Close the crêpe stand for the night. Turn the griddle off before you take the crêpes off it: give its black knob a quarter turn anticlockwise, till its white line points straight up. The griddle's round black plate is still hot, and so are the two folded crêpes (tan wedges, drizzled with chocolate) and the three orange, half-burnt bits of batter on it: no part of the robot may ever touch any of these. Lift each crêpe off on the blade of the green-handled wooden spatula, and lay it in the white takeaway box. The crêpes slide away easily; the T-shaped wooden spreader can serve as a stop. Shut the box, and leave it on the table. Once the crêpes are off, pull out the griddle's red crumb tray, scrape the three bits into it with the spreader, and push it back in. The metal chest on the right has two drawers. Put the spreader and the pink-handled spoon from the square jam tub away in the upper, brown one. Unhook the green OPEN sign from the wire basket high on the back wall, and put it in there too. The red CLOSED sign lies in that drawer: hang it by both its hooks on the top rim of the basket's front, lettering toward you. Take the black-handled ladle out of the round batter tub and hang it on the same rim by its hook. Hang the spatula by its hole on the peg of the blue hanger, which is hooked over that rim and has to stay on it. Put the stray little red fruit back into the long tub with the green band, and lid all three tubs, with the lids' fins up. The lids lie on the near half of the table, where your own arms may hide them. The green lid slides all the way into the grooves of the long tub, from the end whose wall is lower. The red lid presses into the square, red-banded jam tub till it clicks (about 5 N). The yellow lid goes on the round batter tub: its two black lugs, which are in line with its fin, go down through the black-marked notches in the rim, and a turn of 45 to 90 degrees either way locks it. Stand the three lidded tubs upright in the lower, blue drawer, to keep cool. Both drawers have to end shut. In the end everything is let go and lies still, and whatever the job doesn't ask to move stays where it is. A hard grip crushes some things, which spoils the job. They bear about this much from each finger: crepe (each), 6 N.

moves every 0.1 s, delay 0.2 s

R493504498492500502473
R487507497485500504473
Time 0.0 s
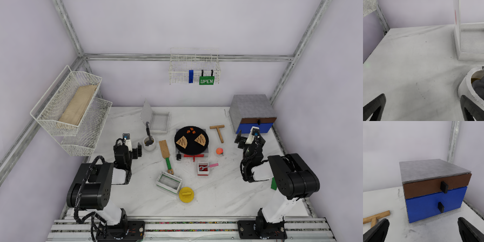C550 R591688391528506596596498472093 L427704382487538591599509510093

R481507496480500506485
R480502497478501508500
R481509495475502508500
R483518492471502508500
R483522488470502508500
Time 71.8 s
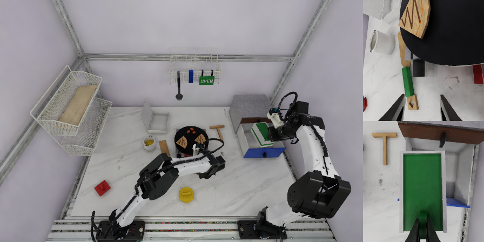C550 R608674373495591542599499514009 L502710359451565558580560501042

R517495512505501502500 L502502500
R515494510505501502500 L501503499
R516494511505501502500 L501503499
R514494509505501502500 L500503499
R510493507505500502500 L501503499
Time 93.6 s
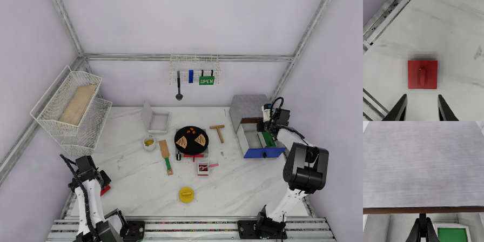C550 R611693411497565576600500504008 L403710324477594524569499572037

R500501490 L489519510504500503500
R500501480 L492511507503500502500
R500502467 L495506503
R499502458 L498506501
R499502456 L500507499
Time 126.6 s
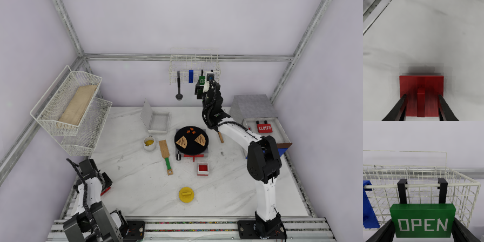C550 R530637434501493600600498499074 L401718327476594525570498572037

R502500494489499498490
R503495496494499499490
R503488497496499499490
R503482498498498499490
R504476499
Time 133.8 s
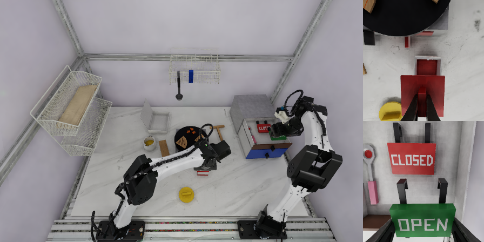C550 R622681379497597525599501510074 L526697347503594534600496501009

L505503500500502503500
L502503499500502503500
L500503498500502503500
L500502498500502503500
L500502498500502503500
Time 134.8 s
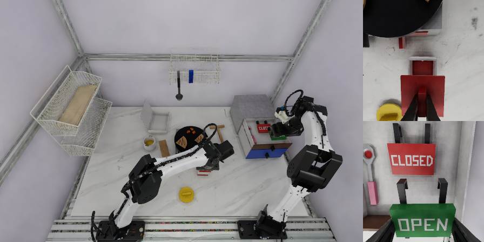C550 R622681379497597525599501510074 L528699347502594533600498499009

hold
hold
hold
hold
hold
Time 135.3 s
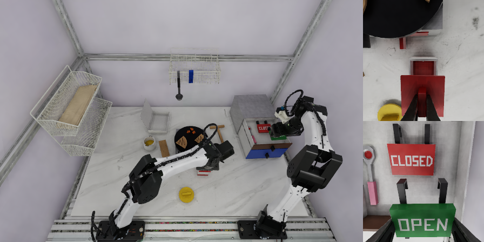C550 R622681380497597525599501510074 L528698347501594534600499499009

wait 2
R500505500499500499490 L500505508
R500511500 L500510515501500500500
R500514500 L500517517
R501513500499500498490 L501519515
R503507502 L500516511
R504505502501501497490 L499512506
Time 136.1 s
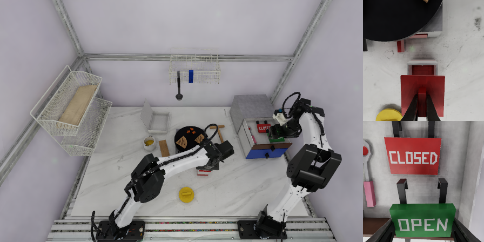C550 R621686379495597522599502511074 L528702350501594534600499498009

R504507501501501497490 L498509504
R504505500 L498506503
R504503500500501497490 L497506503
R505501501501501497490 L496506502
R505503500501501497490 L496506502
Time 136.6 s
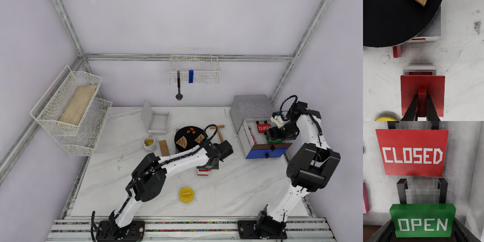C550 R621690379495597522599502511074 L529703351502594535600499497009

R505505498500501497490 L496505502
R504505498500501497490 L498503501
R504506497
R504505497
R504505496
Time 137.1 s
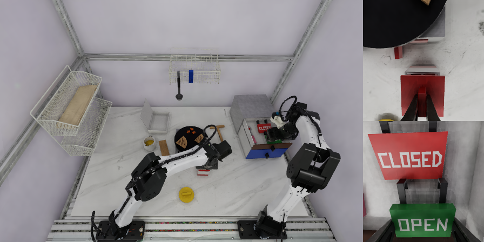C550 R621691380496597525599501511074 L528705352502594535600499498009

R504505496498501498490
R504505496498501498490
R504505496497501498490
R504504496497501498490
R504504496497501499490
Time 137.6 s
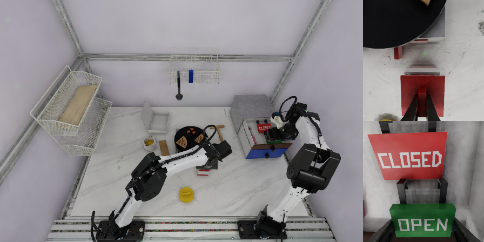C550 R621691380497597525599501511074 L528705352502594535600499498009

R503504496497501499490
R503504496
R503504496
R502504496
R502504497
R501504497
R501504497
R501504497
R501503497
R501503497
R501503497
R501503498
R500503499
R498501503
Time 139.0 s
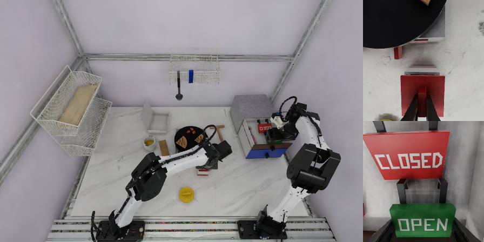C550 R622692378499598522599499511074 L528705352502594535600499498009

R498501503
R498501503
R498501503
R498500503501500501514 L499501501
R498500503501500501514 L498502501
R498500503502500501511 L498504501
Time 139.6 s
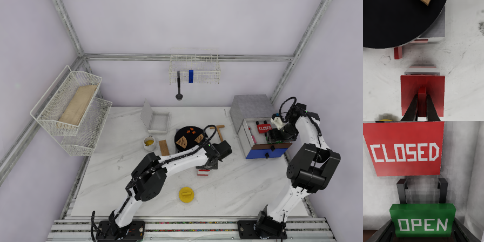C550 R622692378499598522599499511076 L528705352502594535600499498009

R499497503 L500505502
R499495502 L501504503
R498494502 L502505503
R498485503 L501507502
R499476505 L501507502
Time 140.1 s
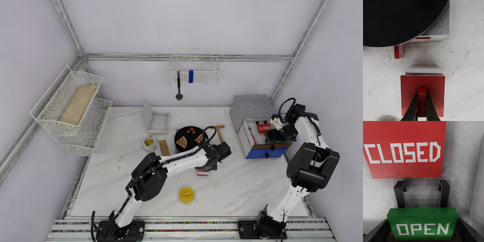C550 R622694379498598521599500510087 L527707352501594535600500498009

R498467510 L501508501
R497461515 L501510501
R490473521501501501500 L501509501
R483488523498502502500 L500508501
R485499515497502503500 L501505501
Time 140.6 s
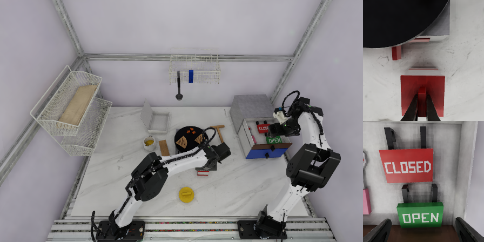C550 R622682384500596528599497510087 L527709352501594535600499498009

R487502515497503502500 L501505501
R491499514499504502500 L501505501
R492496519501504501500 L501505501
R493497515 L501505501
R493498513500502500506 L501505501
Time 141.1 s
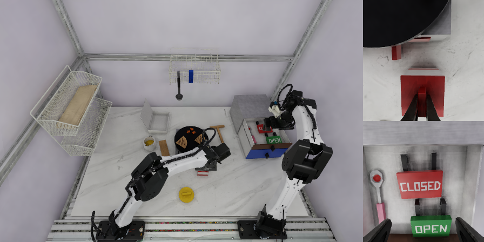C550 R617682391498597526600500507087 L527709352501594535600499498009

R495499511500502500506 L501505501
R495499511 L501505501
R496499510 L501505501
R496499510 L501505501
R498499508 L501502501
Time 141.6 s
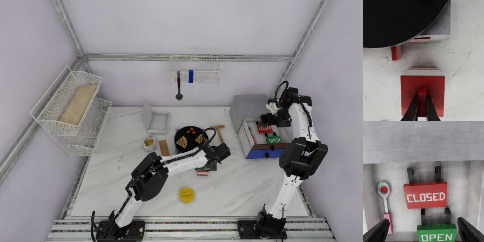C550 R614682395497596527600502505092 L527709352501594535600499498009

R499499505 L501500501
R500499502
R501499503
R501499503
R501499503
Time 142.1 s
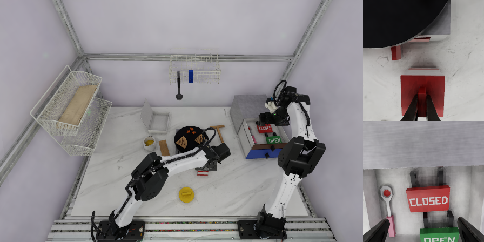C550 R614682396497596526600502505092 L527709352501594535600499498009

R501499503
hold
hold
hold
hold
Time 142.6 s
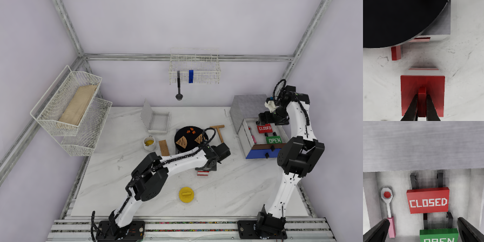C550 R614682397498596527600501505092 L527709352501594535600499498009

hold
hold
R503511501501498500500 L501490500
R507522503501495501500 L501480500500501500500
R507533505501495501500 L512478494500505500500
R505534509502494501500 L522476488501509499500
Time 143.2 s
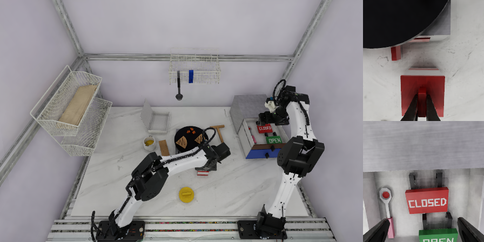C550 R614685397498597525600501506092 L528709352501594534600500498009

R504523510503496501500 L533480482501513499500
R503512509504497501500 L537486476501516500500
R502505506503498501500 L528489479500513500500
R501503502502498501500 L523490481500512500500
R501503501 L521488485501511500500
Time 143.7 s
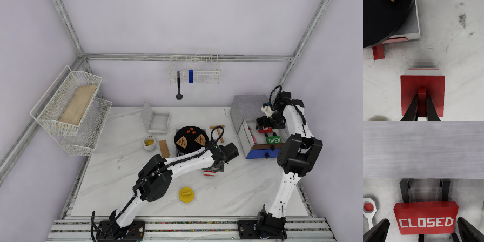C550 R615692399498597526600500509092 L539706348506594534599499485009

R501503500 L523486487502510499500
R501503499 L518486490502508499500
R501502499 L514491489501507499500
L509495491501505499500
L508497493501504499500
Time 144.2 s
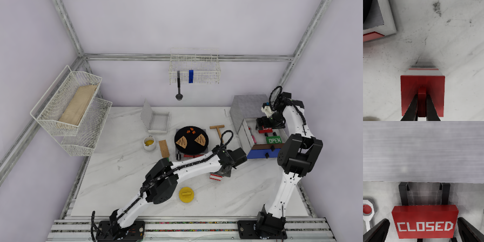C550 R615693399496597526599501511092 L545707344508594533597500476009

R499498500 L508496494501504498500
L508497495501503498500
L507497495502503498500
L506499495502503498500
L505501495502502498500
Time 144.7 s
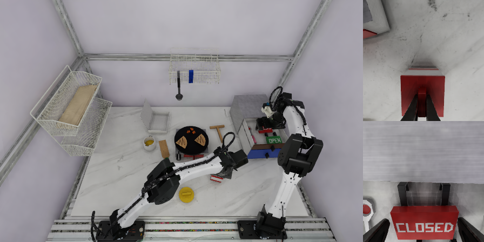C550 R615693399496596526599501511092 L546709344508594532597500474009

L504501495501502498500
L503500494
L503500494
R500498500 L503500494
L503500494
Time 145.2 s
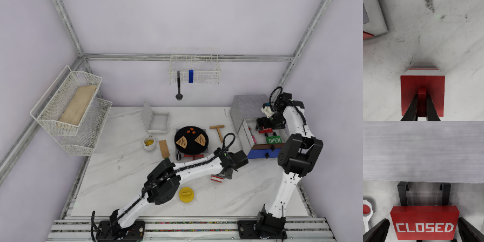C550 R615694399496596526599501511092 L547709344509594534597500474009

L503500494
L503500494
L502500494
L502500494
L502500495
L503500494
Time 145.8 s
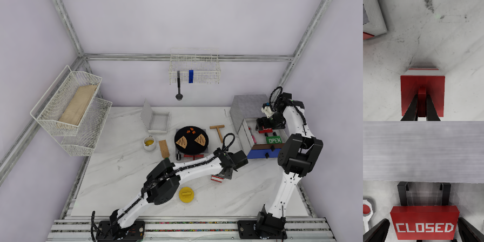C550 R615694399496596526599501511092 L547709344510594534596499473009

L503500494
L502500495
L502500495
L502500495
L502500495
R500498500501500500473 L502500495499501500528
R500498500501500500473 L502500495499501500528
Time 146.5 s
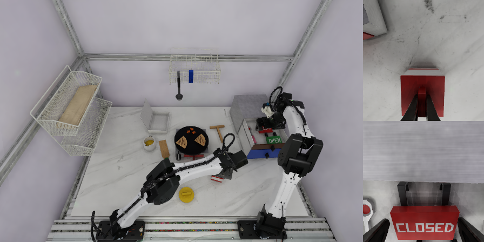C550 R615694399496596526599501511092 L547709344510593534596499473009

R500499500501500500485 L502499496500501500518
R500498500500500500492 L498498500
R500499500500500500492 L497499502
R500499500500500500492 L497498502
L497499502
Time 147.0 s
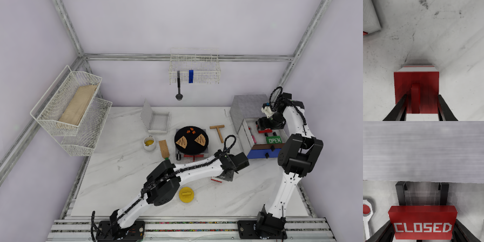C550 R615694399496596526599501511074 L548709342512594533596498472036

L497499502
L497499501
L498499501
R500487500 L497488498
R499476500 L496477495
R487461503508500500490 L495464494
R475457505513501501490 L496452495502499498500
R467461504515501502490 L489458500506496497500
R462459509519501502490 L480466505509493497500
R465463514520501502490 L474473510512492497500
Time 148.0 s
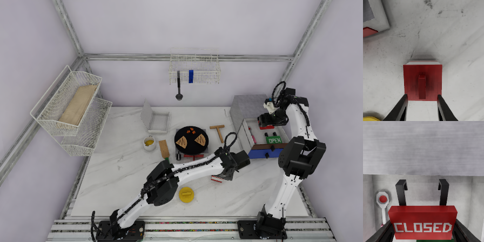C550 R609679398497593536599499511074 L544703340507594533596502472036

R468468516520502502490 L474476515514490496500
R469469520521503502490 L477479519516490494500
R469471520521503502490 L480480520516490493500
R468468521522503502490 L477480523517489493512
R468466522524504501490 L475480525519488492512
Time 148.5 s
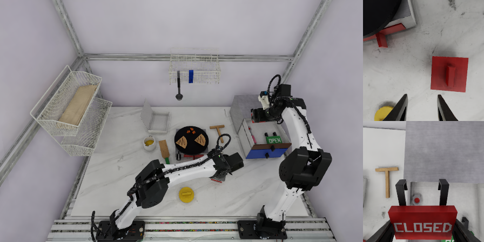C550 R596668399495585553599499511074 L533702341502591541597508479036

R476470522521505500490 L479480523517489492507
R476470523522505500490 L477481524518489492500
R475469524523506500490 L474482525520488492500
R471470523525506501490 L466485525521487493500
R467466524527505501490 L465485526522487493500
